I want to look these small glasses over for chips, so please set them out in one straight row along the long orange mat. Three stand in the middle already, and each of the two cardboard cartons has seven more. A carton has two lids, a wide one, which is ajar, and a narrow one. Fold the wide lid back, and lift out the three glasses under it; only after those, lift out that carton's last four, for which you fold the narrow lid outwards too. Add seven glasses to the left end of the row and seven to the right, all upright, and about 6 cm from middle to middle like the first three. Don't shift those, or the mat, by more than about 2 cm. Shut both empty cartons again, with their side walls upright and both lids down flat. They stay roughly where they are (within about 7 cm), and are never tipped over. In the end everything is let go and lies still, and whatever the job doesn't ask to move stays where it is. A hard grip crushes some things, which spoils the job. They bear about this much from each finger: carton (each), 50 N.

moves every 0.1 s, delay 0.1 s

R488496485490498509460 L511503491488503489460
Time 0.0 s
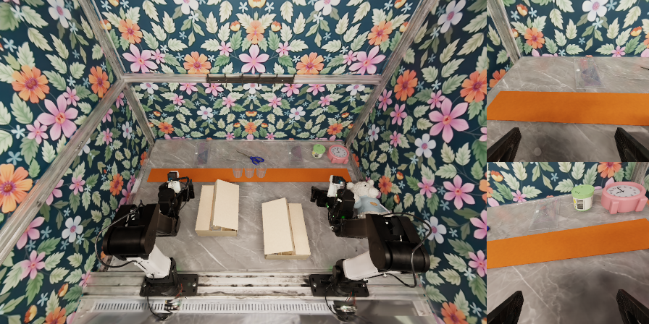C551 R592702373500542591599513494093 L430695380495525597600503504093

R477492469480496519460 L523506483477506478460
R464473458476494527474 L533492479473508471474
R455464452475493531494 L539486479472510468494
R447474444471492534500 L543493477470511468500
R445487436468492535500 L544500474469511468500
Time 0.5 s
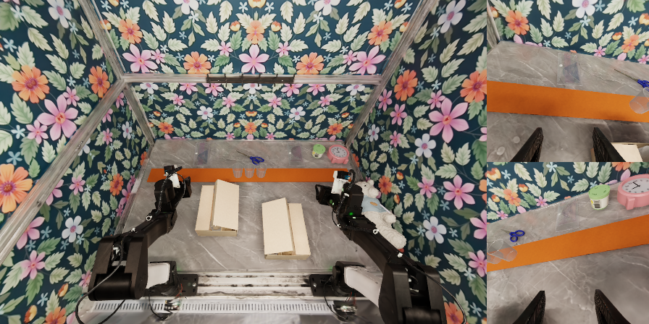C551 R583685364484548586594534498049 L438685377510539591598480498049

R443498436469492535500 L546500474471511468500
R443498440474492533500 L547494476475511468500
R449500449482492526500 L547490479478511469500
R457501459488491519500 L547488481481511469500
R475506474492495512500 L543491485484510474500
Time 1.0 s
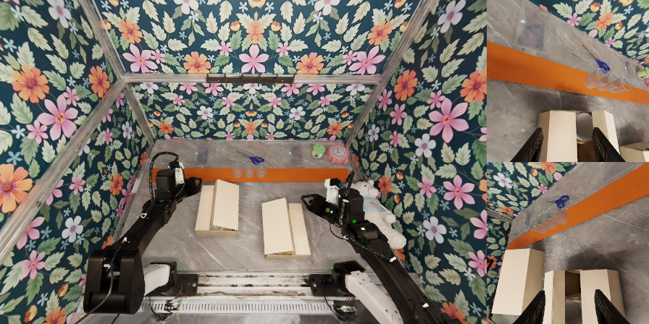C551 R559678343450552569573568501049 L455683370541555572582442498049

R489509485493498506500 L538496488486509479500
R497508494494500503500 L526498493490506486500
R498505496496500502500 L515495496495504492500
R499504497497500501500 L507492499498502495500
R499504497 L505491500500502497500
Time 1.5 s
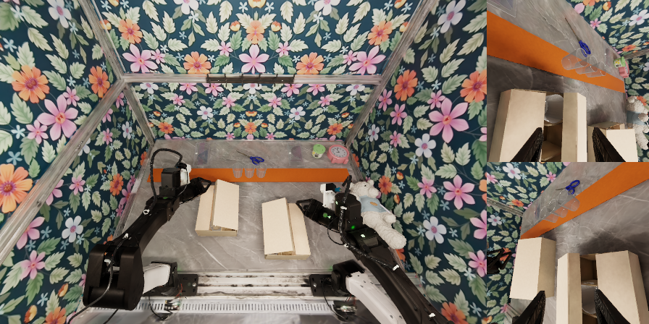C551 R556679340446552567569572500049 L463684367554556563571430501049

R500504497 L504491501
R500503498 L504492501
R500502499 L503493501
L502496500
hold
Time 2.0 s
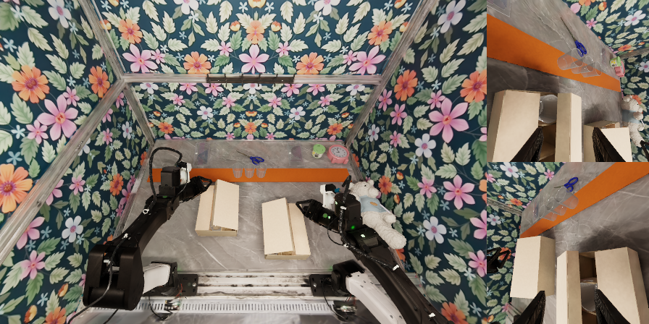C551 R556680340446553565569572498049 L464682367556555562570428500049

hold
hold
hold
R492500508504501504500
R485500515507502508500
R480506517507503509500
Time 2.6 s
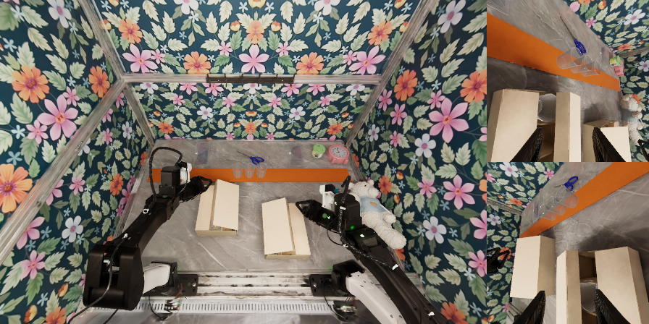C551 R553682340444552564567574498049 L464682367556555562569428500049

R481507517507504508500
R482504516508505506500
R483503514508505505500
R482505511507504503500
R483508508505503502500
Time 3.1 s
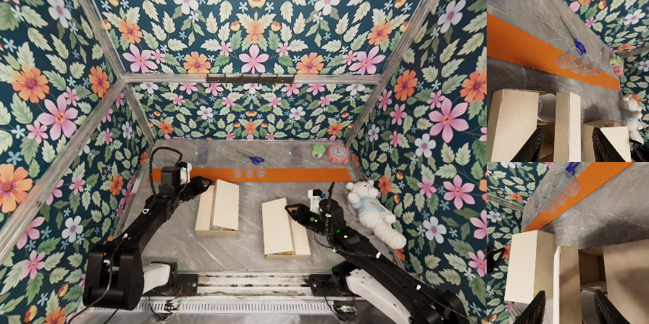C551 R546692341442551563564576498049 L464682367556555562569428500049

R489505505504502501500
R496500504503502501500
R500492506504502502495
R500491506504502501495
R500491506504502501494
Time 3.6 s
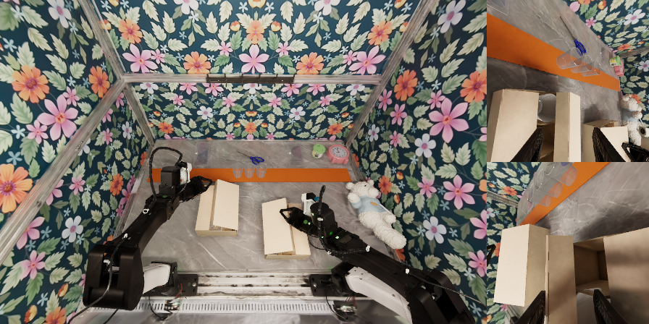C551 R542697340442553562565576497046 L464682367556555562569428500049

R500491505504502501494
R500492505504502501494
R500491505504502501494
R500492505503501501494
R500494504
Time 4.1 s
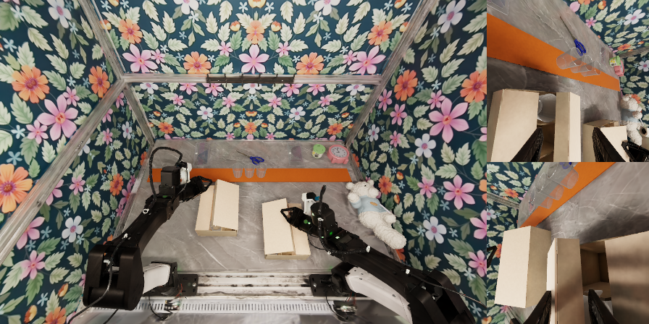C551 R542696341442552563565576497035 L464682367556555562569428500049

R499496503
R499496502
R499497502
R500498502
R500498501501500500495
R499498501501500500495
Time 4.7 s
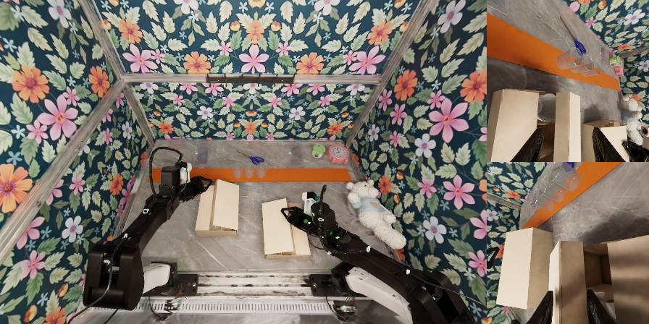C551 R542696341442551564565576498032 L464682367556555562569428500049

R499498501501500500494
R500498501500500500494
R500498501500500500494
R500499500500500500494
R501502500500501499494
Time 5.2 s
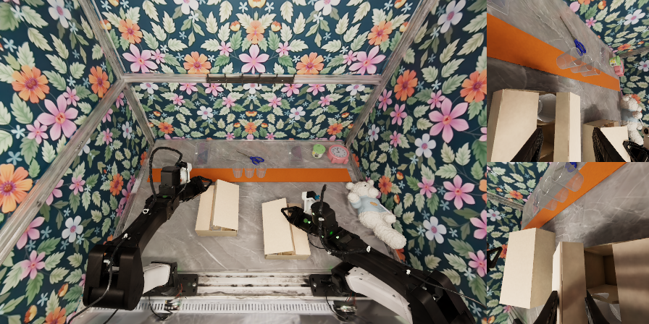C551 R542694342441549564564577499024 L464682367556555562569428500049

R503504500500501498494
R503506499499501498495
R504506500499501498495
R509512499497503495507
R514519498495505491500
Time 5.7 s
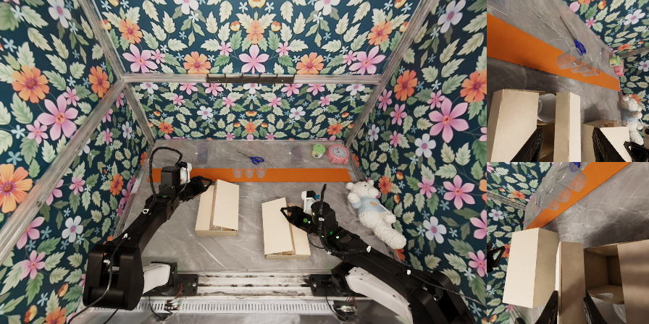C551 R541694342440549564563578500023 L464682367556555562569428500049

R513512497494507479500
R513506495493509466500
R508495497495509457500
R505488498497508454500
R501488497498506454500
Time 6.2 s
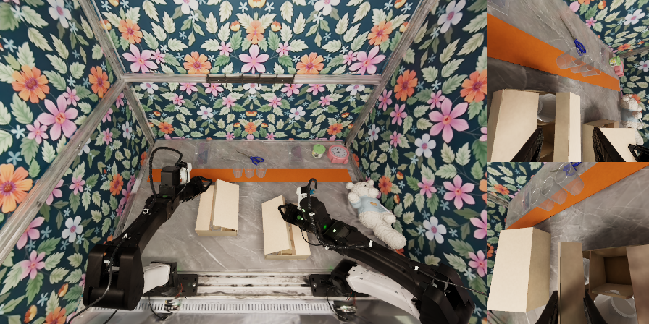C551 R538688342455562564580560498022 L464682367556555562569428500049

R500488497499505455500
R500491497499504455500
R498490497499503456500
R496491496500503456500
R495491496500503456500
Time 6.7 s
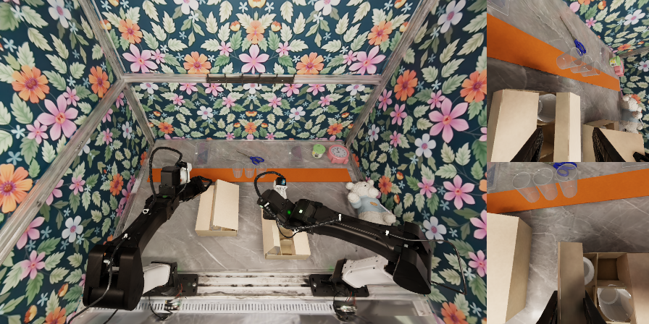C551 R527682342492577563599512499021 L464681367556555562570428500049

R492493497501503457500
R490493497501503459500
R488496498501503467500
R486497500502502474500
R494496501502502485507
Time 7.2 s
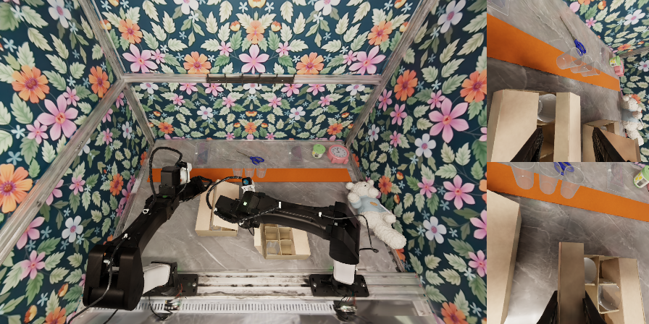C551 R513682342525574562594467501021 L464681367556555562570428500049

R500495501502502493500
R506494499501501497522
R507494499500501497522
R497484498497496502494
R487473497494491507494
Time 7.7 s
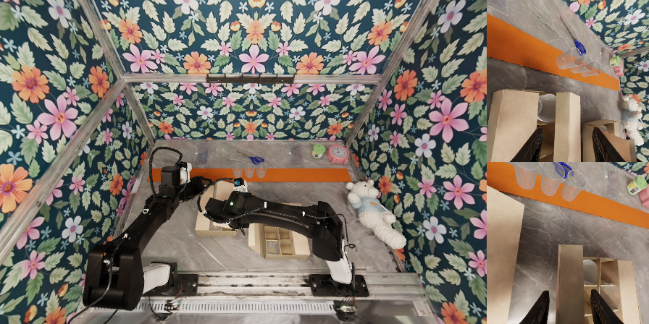C551 R510682343530571563592461501038 L464681367556555562570428500049

R487466496490479512494
R491463493486468516494
R508465489484462516494
R517472489483459514494
R535490484484460511494
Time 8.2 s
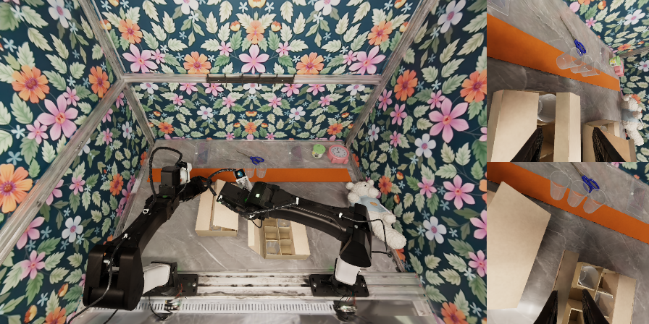C551 R510669342501579561592476530024 L464681367556555562570428500049

R549505478484461508494
R560513473485463508494
R561510472487465510494
R556515475491471512494
R552522477494476512500
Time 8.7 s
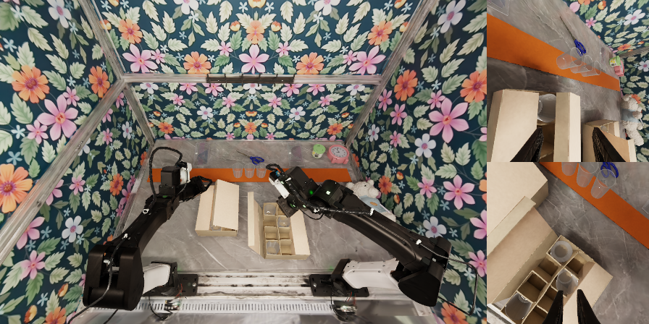C551 R540669339476586545578490562013 L464681367556555562570428500049

R531538478496485509500
R512547481498492507500
R495548481496493505500
R494544484495496504500
R491524490496497506500
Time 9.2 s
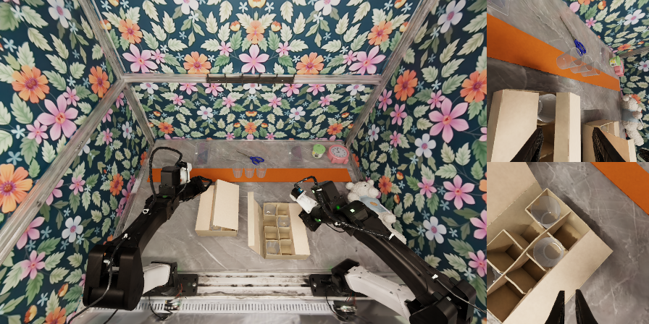C551 R556686332471588538573495568011 L464681367556555562570428500049

R490509494498497506500
R489499497499498507500
R490498496499498507500
R491499494498498506500
R491500493497498506500
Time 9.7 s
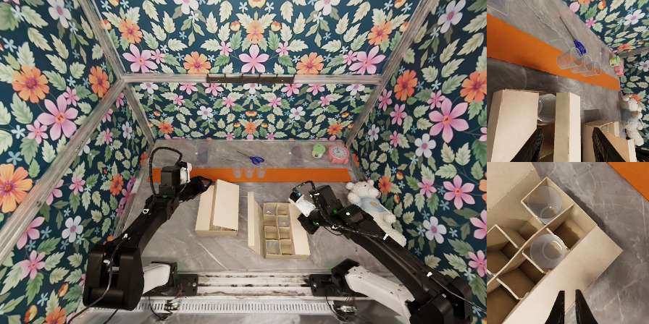C551 R555690332470587538573495569011 L464681367556555562570428500049

R493501493497498505500
R495502494497499503500
R497502496
R499501498
hold
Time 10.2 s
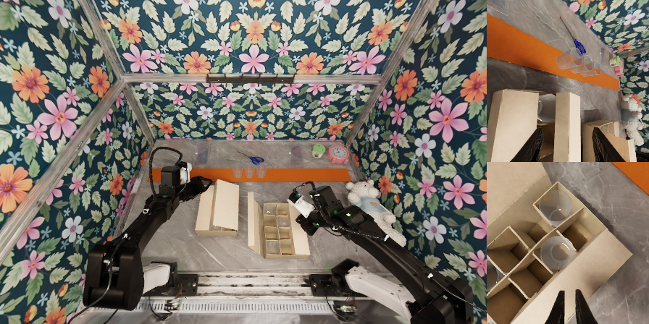C551 R553690330465587536571500570011 L464681367556555562570428500049

hold
hold
hold
L506502509503499495500
L511503518506497490500
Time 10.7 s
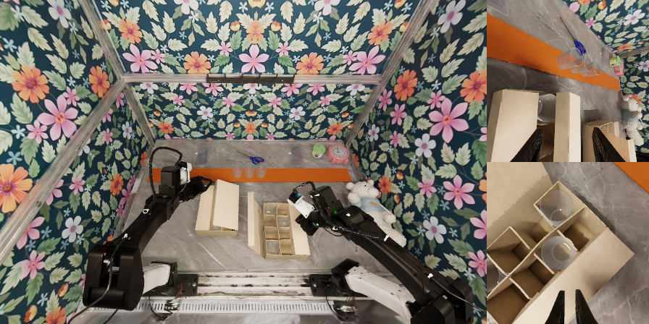C551 R553690330465587535572500570011 L465681367556554562569428500049

L516515515504497491500
L517530508499497494500
L518533501497498497500
L518533499496498498500
L511528497495499499500
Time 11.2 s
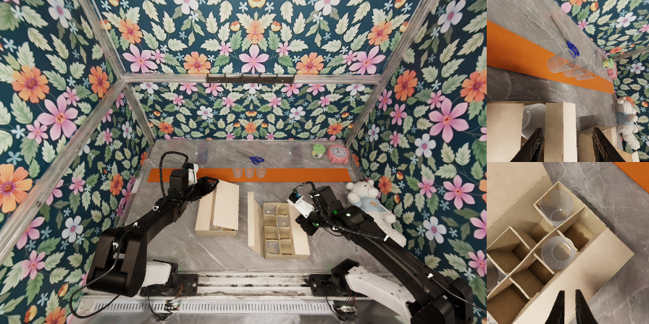C551 R553690330465587535572500570011 L472686370560548564565424496049

L504523495494499500500
L499516496495499500495
L498515495495499500495
L498515495495499500494
L498514495495499500494
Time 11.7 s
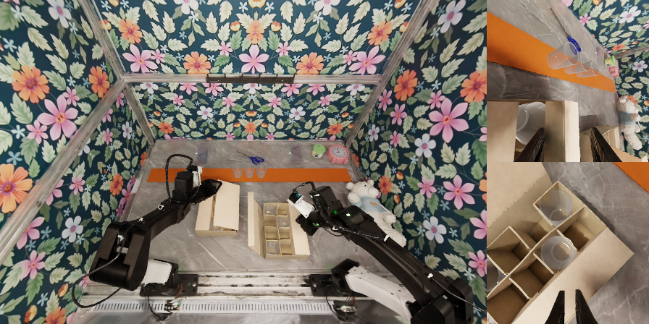C551 R553690330465587535572500570011 L474689370560548564565424497044

L498514495495499500494
L498515495495499500494
L498514495495499500494
L499512496496499499500
L500506497
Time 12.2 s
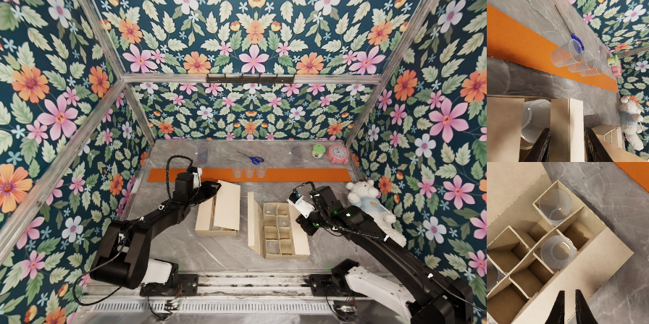C551 R553690330466587535572500570011 L474692369559551563565424500034

L500502499
hold
L501498501
L501498501501501500495
L501498500501501500495
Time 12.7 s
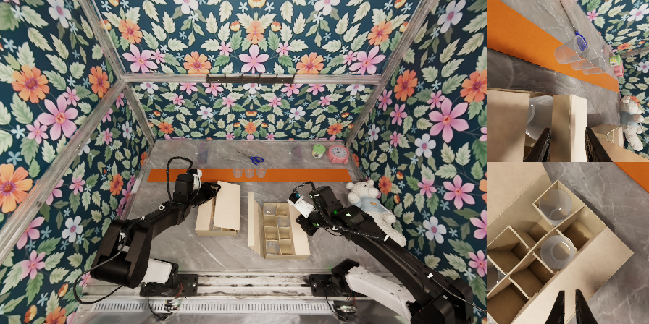C551 R553691330466587535572500570011 L474693369559551562565424502032

L501498500501501500494
L501498500501501500494
L501498501501501500494
L501498501501500500494
L501498501501500500494
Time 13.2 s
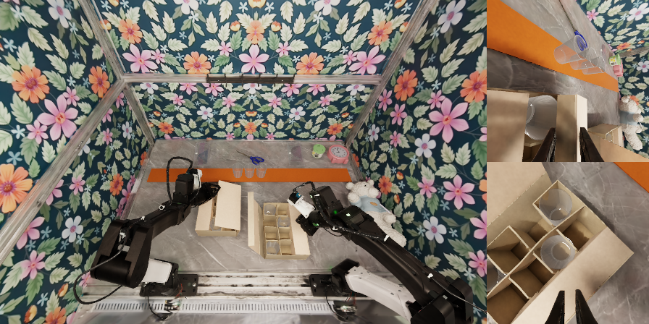C551 R553691330466587535572500570011 L474693369560551562564423501023

L500499501501500500494
L500498501501500500494
L500499501501500500495
L500498501501500500495
L496505499498498503507
L492512497495497505500
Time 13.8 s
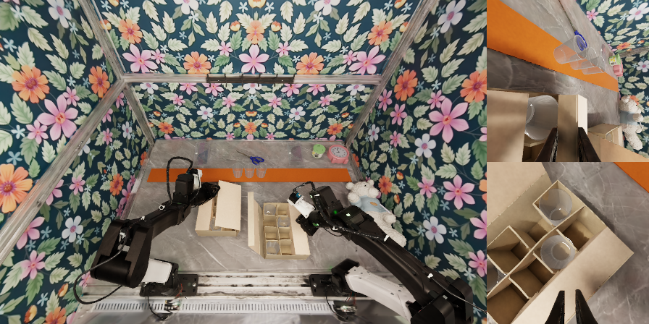C551 R553691330466587535572500570011 L474693369560551562564424501020

L493507494493495516500
L495502491491494527500
L502488492493495537500
L504476494496496541507
L502479495497496543500
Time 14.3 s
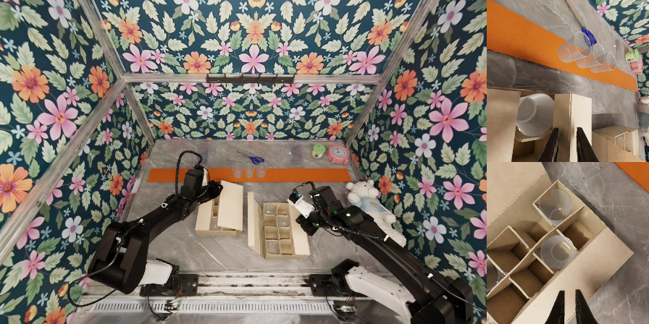C551 R553691330466587535572500570011 L478690368547563561579439502017

L498486493497495545500
L496497492495494546500
L496502491495494547500
L496501491496494547500
L497497492497494547500
